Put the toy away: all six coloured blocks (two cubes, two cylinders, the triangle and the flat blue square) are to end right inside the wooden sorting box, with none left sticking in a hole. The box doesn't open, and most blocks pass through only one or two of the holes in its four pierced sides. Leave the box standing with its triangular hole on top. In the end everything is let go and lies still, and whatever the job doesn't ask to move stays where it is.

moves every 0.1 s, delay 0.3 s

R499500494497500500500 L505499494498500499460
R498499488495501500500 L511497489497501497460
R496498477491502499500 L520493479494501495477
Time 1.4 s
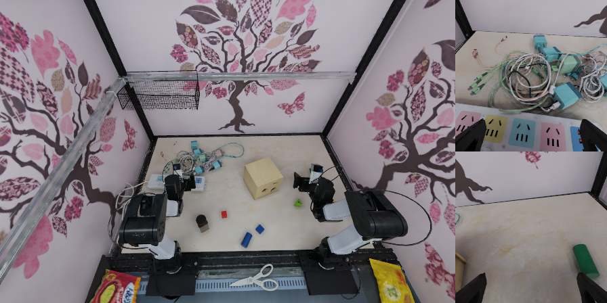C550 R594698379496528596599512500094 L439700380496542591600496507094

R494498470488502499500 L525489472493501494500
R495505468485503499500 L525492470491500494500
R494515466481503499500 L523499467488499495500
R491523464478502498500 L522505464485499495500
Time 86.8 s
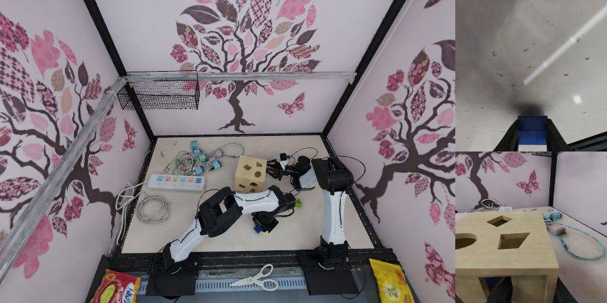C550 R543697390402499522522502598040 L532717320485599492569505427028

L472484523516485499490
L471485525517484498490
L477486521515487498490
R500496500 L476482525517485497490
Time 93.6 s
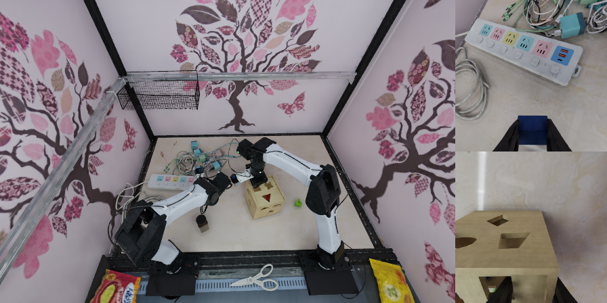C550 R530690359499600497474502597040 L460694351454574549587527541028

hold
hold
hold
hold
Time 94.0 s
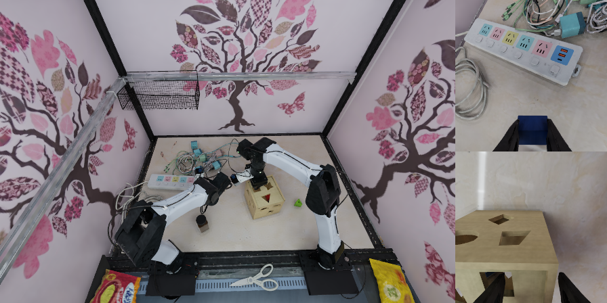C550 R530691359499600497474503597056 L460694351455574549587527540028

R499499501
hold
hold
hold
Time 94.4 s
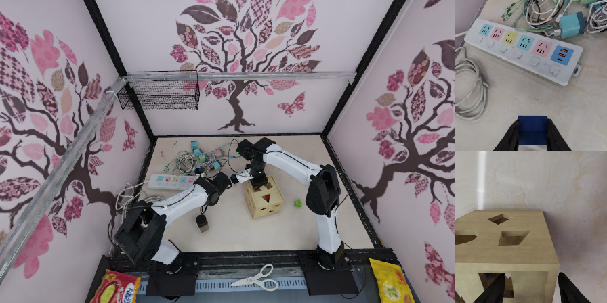C550 R530691359499600497474502597056 L460694351455574549587527540028

R499495500
R500490500
R501480501
R502471501500502501500
R511470503501507502500 L508497500501502500490
R521477504501512502500 L516494501502503500490
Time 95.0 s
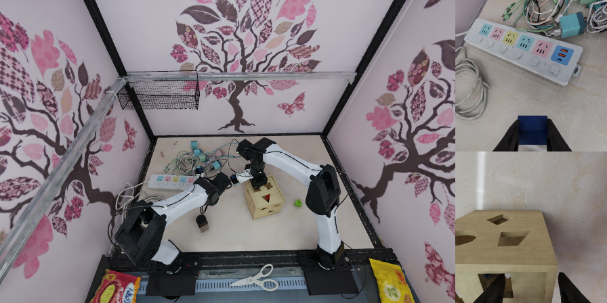C550 R530690359499600498474502597056 L460694351455574549587527540028

R529486504501516503500 L529489502505506500490
R533490507501519505500 L540484505508507499490
R530494508502519506500 L542481507509506500490
R523496511503519507500 L540481507510505501490
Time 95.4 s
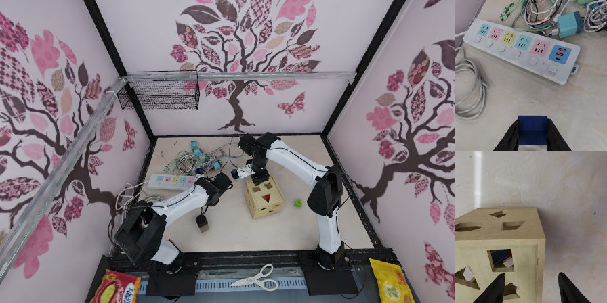C550 R531683360496600501478498598056 L462694351456574551588526539028

R519497511504518508500 L539481507510504501490
R518497512504518509500 L540480506511504501490
R512497510503514508500 L529483507509502502490
R512497511503514508500 L529483507509501501490
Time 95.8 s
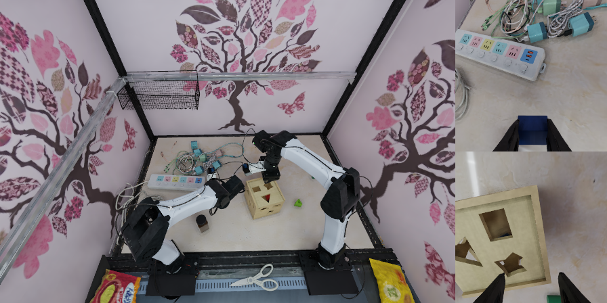C550 R543680361494600504495495600056 L476689351464572559593521531028

R512497512504515509500 L531483506509501501490
R517498511503517509500 L540481506511501501490
R513497511503514508500 L532484505509501501490
R512497512504514508500 L530484505510500501490
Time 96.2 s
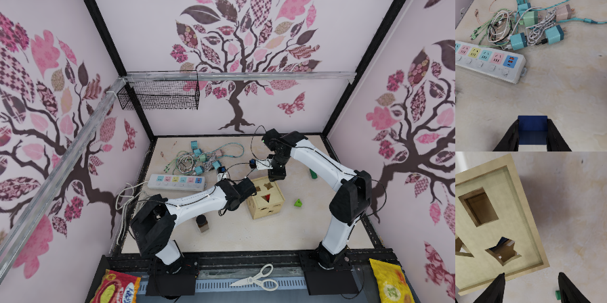C550 R549680363491599508509492599056 L487685352468568566594517528028

R512501511504515508500 L531483505510500500490
R517503511504517509500 L539480506511500500490
R513501512504514508500 L532485505509500500490
R513502514505515508500 L531486504510500500490
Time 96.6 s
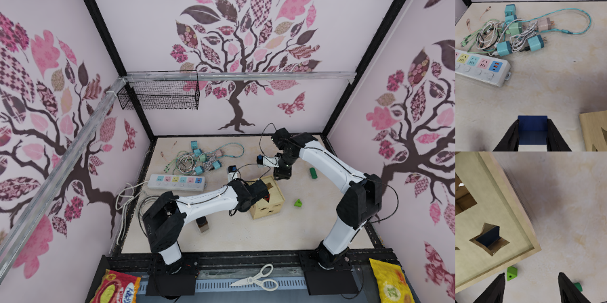C550 R555680365488598513523490597056 L498681353472564571596513526028

R513504515506515509500 L532487504510499500490
R517508514505517509500 L541485505511499499490
R512504514505514508500 L532489504509500500490
R514504517507515509500 L530496502510499500490
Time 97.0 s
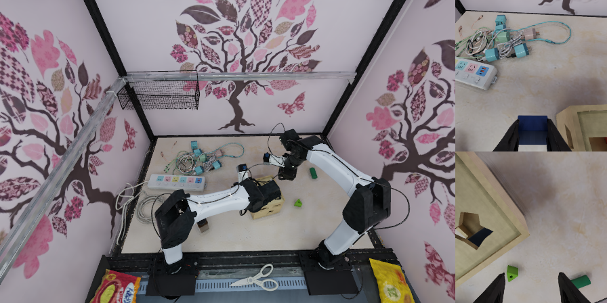C550 R561682366486598517536489592056 L509677353475560576596508526028

R518507519508518510500 L531502502510499500490
R517507516507516510500 L532504503510499500490
R522507521508520511500 L526508500508499500490
R524508523510521512500 L518509500507499500490
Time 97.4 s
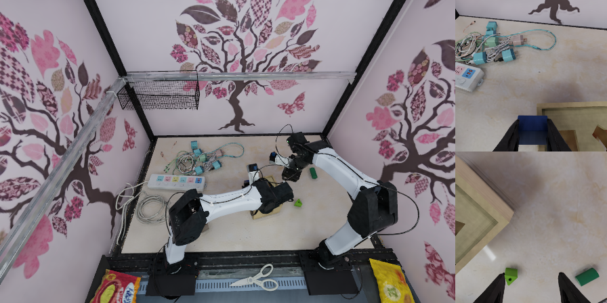C550 R568685367485596522550488586056 L520675354477556580597503526028

R530511524511524512500 L512504502507499499490
R534511526513526512500 L509501502506499500490
R533509529514526513500 L507498502505499500490
R533508530515525513500 L506498502505499501490
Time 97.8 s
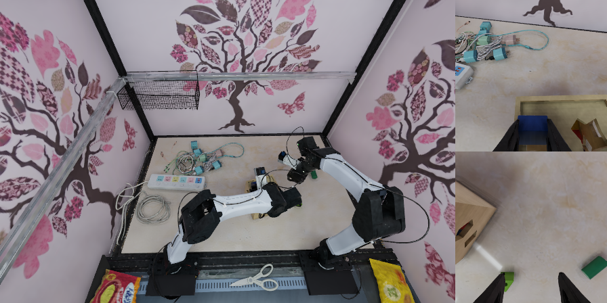C550 R577690369485594529566488574056 L527679353477553582597501526028

R521502528514518510500 L506499502504500502490
R522501528514517510500 L505499502504500502490
R526502529515519510500 L504500501503500502490
R522501525513515509500 L502499501
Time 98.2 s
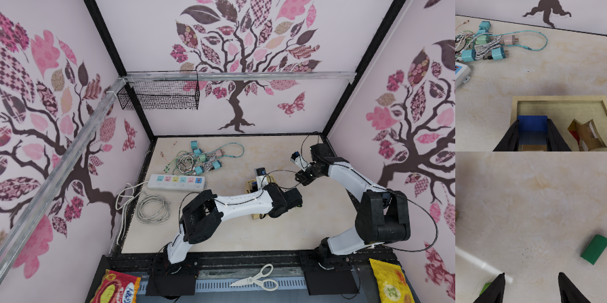C550 R588697372487591538582489556056 L527679353478552582596499527028

R528503525514517509500 L501498501
R529505527515518510500
R524505524513515509500
R529507526513517509500
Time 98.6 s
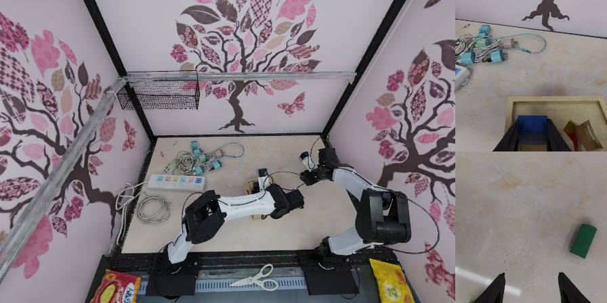C550 R597701376490587548592490537056 L529679354477549584596500526028

R529507527514516509500
R528509525513515509500
R526509523512513508500
R520506523512510506500
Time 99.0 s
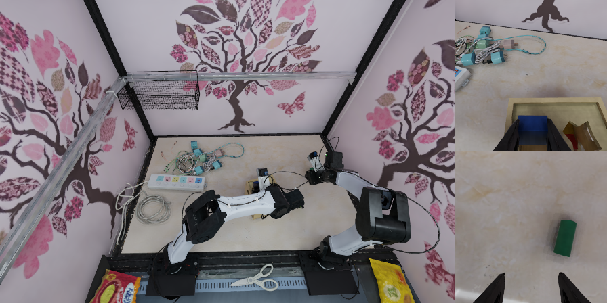C550 R605704379494582557597493521056 L529678354477549584596500527028

R517505521511508505500
R515505519510507505500
R513503517509506505500
R510502516508505504500
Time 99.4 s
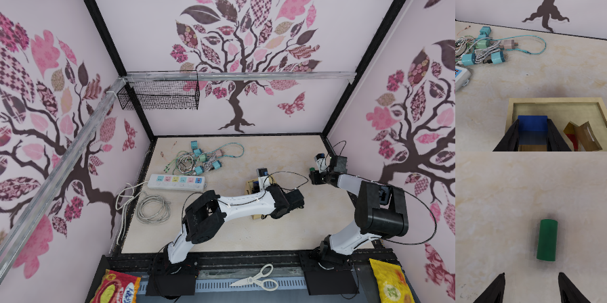C550 R613708382497578563600497508056 L529678354477549584596500527028

R508502514507504504500
R507504513507503503500
R508507512506503503500
R507507511506503503500
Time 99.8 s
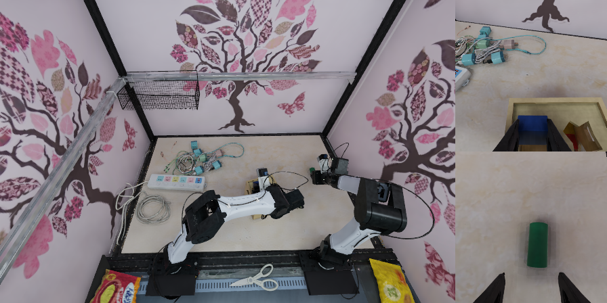C550 R616710384499575566600499503056 L529678354477549584596500527028

R506504511505502503500
R505500511505502503500
R504498511505501502500
R504498510505501502500
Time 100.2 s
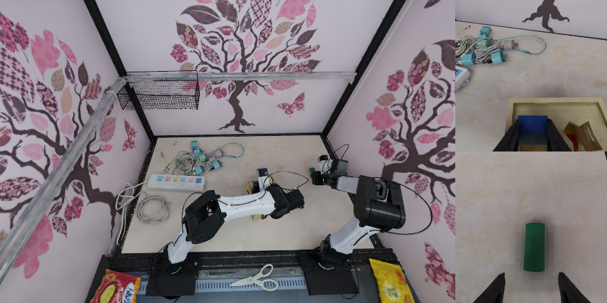C550 R617713384500575567600499501056 L529678354477549584596500527028

R504498510505501502500
R503499510505501502500
R503499508504501502500
R502498506503501501500
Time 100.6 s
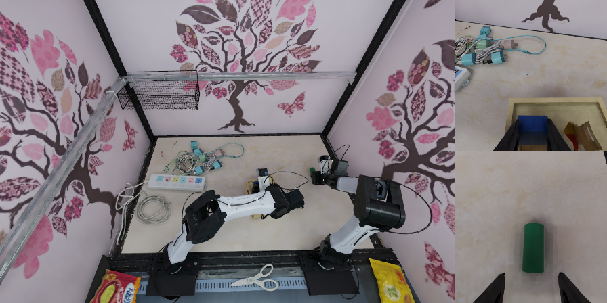C550 R617713385500574567600500500056 L529678354477549584596500527028

R501497504
R500497503
hold
hold
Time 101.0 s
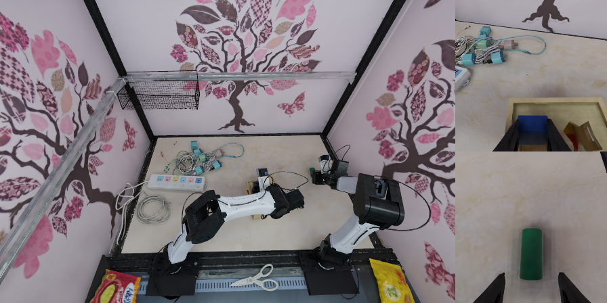C550 R618713387500572569600501499056 L529678354477549584596500527028

hold
R500503501 L500503499
R500506501 L500506499500499501490
R499511502500502500500 L500508499
R499514503 L500510499
R500512502 L500507499
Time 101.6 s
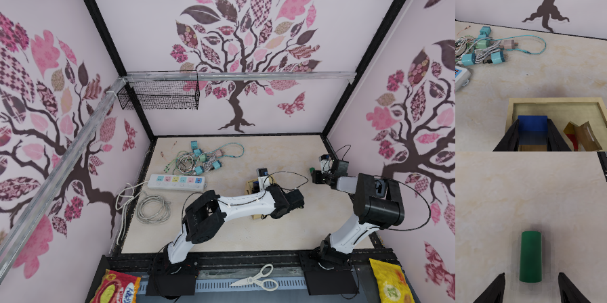C550 R618713387500571570600502499056 L529678354477549584596500527028

R500513500 L500505498
R499511500 L500506498
R499511500499502498500 L500506498
R499511499 L500508497
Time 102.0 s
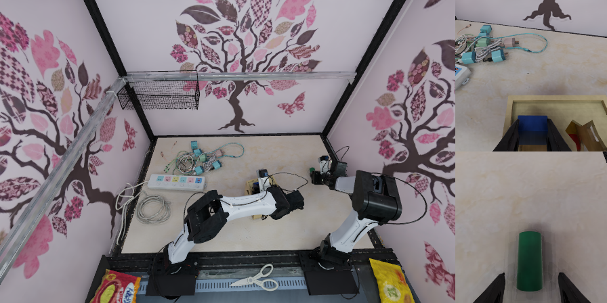C550 R618716388500571570600503497056 L529680354476549584596501527028

R499510499 L500510497
R500508498 L500512496
R501506497 L500513496
R500504496 L499512496
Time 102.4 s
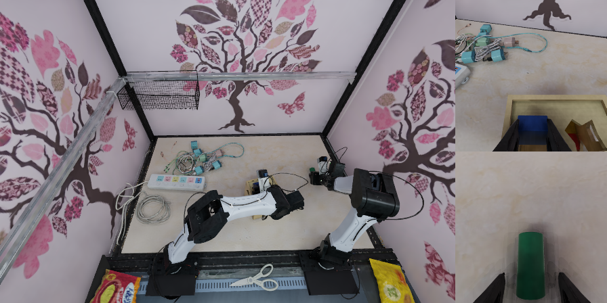C550 R618719389500571570600503497056 L529681354476549584596500528028

R500504496 L499511496
R500504496 L499509497
R500504496 L499507498
R500504497 L499506498
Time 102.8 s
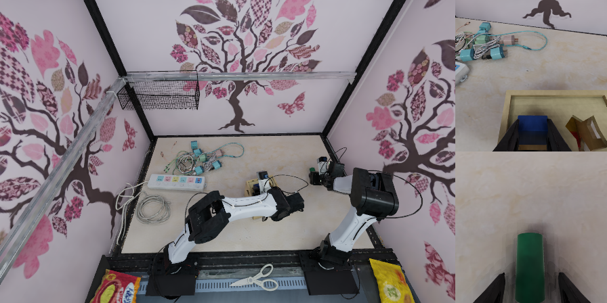C550 R618719390501571571600502496056 L529683353476549584596500527028

R500502498 L499506498
L499506498
L499505499
L499503500
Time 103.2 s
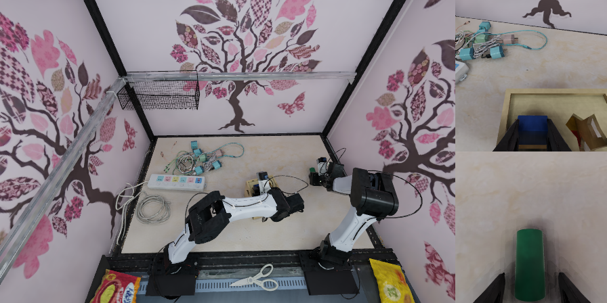C550 R618720389502572570600501496056 L530683353476549584596500528028

hold
hold
hold
hold
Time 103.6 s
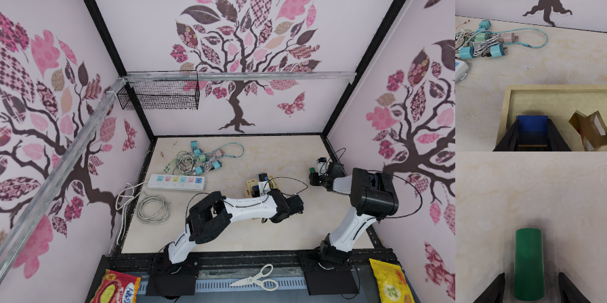C550 R618720389503572570600501495056 L529685352476549584596501527028

R499500500500499501460 L499499500500499500514
R499500500500499501460 L499499500500499500512
R499500500500499501461 L499499500500499501511
R499500500500499501473
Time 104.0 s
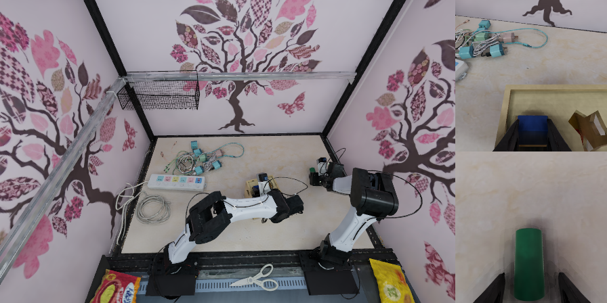C550 R618720389503572570600501495048 L529685352476549584596501527028

R499500500500500501473
R499500500500500500473
hold
hold
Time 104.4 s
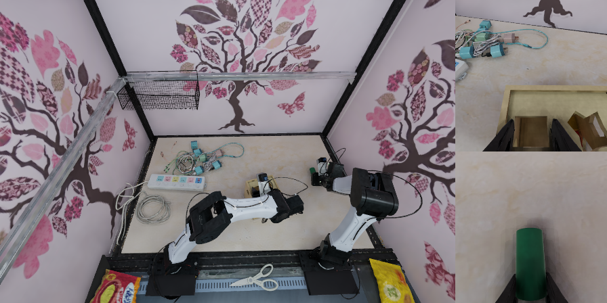C550 R618720389502572570600501495028 L529685353475548584596500528039

hold
hold
hold
R500496499 L501496500
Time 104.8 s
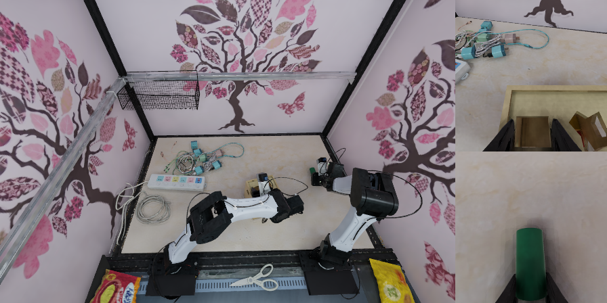C550 R618720389502572570600501495028 L529685352474548584596502528039

R500492500 L501492500
R496483496499501501490 L499483500
R493473492498503502490 L498475500
R485467483496506503490 L488476500500499498513
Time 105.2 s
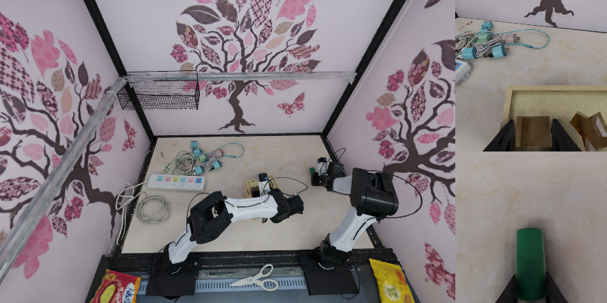C550 R618720389502572570600501495028 L529685352474548584596502528039

R481465477494509504490 L478477500500498498513
R481474474492511504490 L473479499501498497508
R481483467490513504490 L464481499501497497500
R481488462488514503490 L458485500501496496500
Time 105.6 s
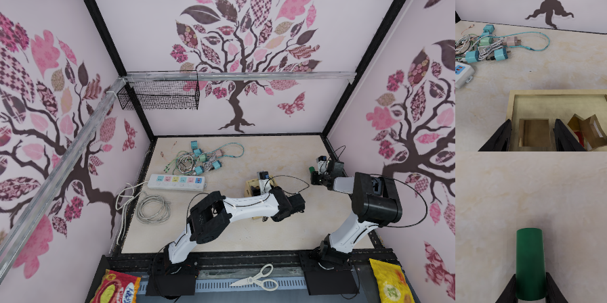C550 R614714386501573569600504494028 L528681352473548583596504528048

R480487459487515503490 L455489501501495496500
R489490469490512502490 L469490502502496495500
R490490469491512501490 L471491502502496494500
R488488468491512499490 L468493501502496494500
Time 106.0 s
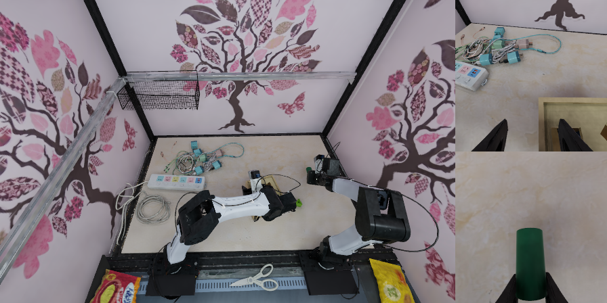C550 R605706379502577563599508487028 L517679351470548582595506531052

R481482464492511499490 L458494500502495494500
R489483474495510498490 L469492501502496494500
R493482474495510497490 L471492501503495493500
R491482472495510496490 L469495501502495494500
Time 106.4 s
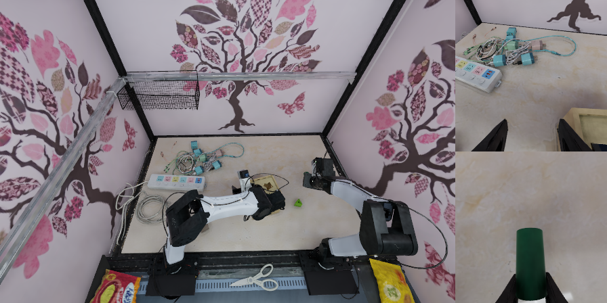C550 R597704370504583556598508480028 L506679351466548580593507536052

R483475469496508495490 L458498500502493496500
R491476478499507496490 L468495501502495495500
R494476478500507495490 L470494500502494495500
R492478474499507494490 L468496500502493495500
